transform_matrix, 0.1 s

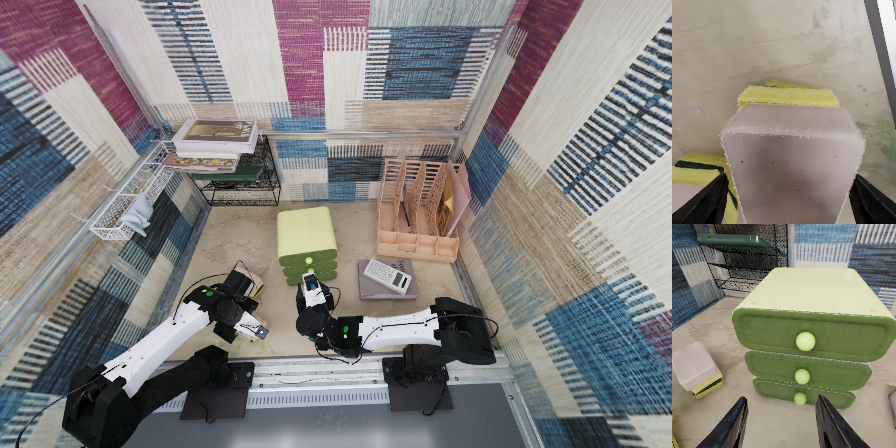R 203 22 210, 92 32 -22, 32 -95 -4, 46. L 145 247 72, 12 0 -99, -86 49 -10, 87. Camera -123 -54 893, 63 -2 -77, -3 -100 0
right matrix: 0.217 0.319 0.923 0.203 0.036 -0.947 0.319 0.022 0.975 -0.036 -0.217 0.210; gripper: 0.046
left matrix: -0.489 -0.864 0.117 0.145 -0.871 0.492 -0.003 0.247 -0.054 -0.103 -0.993 0.072; gripper: 0.087

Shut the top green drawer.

right matrix: 0.219 0.304 0.927 0.193 0.086 -0.953 0.292 0.011 0.972 0.016 -0.235 0.196
left matrix: -0.497 -0.861 0.110 0.146 -0.866 0.500 -0.002 0.248 -0.053 -0.096 -0.994 0.074; gripper: 0.088
